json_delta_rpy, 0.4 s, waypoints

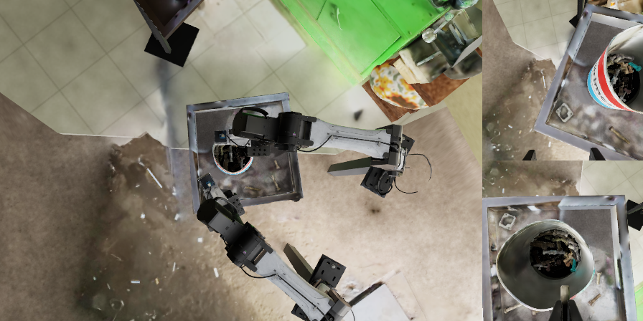R 432 -47 226, 38 25 -89, 53 -85 -1, 6. L 425 123 232, 52 -22 -82, -54 -84 -11, 42. Camera 377 57 1426, 3 -5 -100, -87 -49 0

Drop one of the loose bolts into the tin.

{"right": {"position": {"x": 7.5, "y": 31.9, "z": -47.7}, "rotation": {"roll": -4.5, "pitch": 2.3, "yaw": -0.7}, "grip": 0.00}, "left": {"position": {"x": -39.8, "y": 37.0, "z": -24.5}, "rotation": {"roll": 0.5, "pitch": 8.8, "yaw": -3.1}, "grip": 0.45}}
